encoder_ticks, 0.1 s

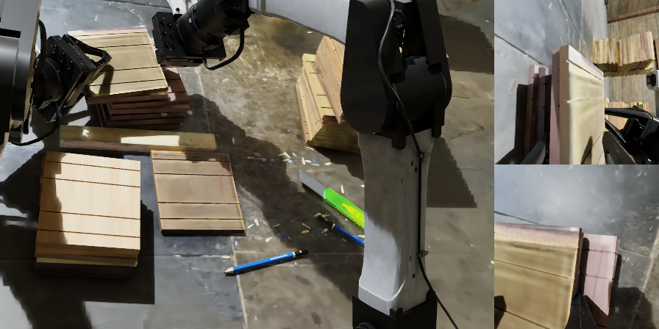R joints 18 124 99 -39 -7 8, 490 -50 77, 38 25 -89, 23 -96 -18, 0. L joints -9 121 54 44 41 -64, 472 49 70, 59 -75 -30, 4 -35 94, 49. Camera -252 200 738, 59 -37 -72, -23 -93 28
2249,3462,3175,1606,1964,2141,0,1950,3427,2664,2543,2511,1324,49

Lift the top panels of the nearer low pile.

2255,3464,3183,1601,1975,2151,0,1956,3429,2656,2575,2509,1297,38
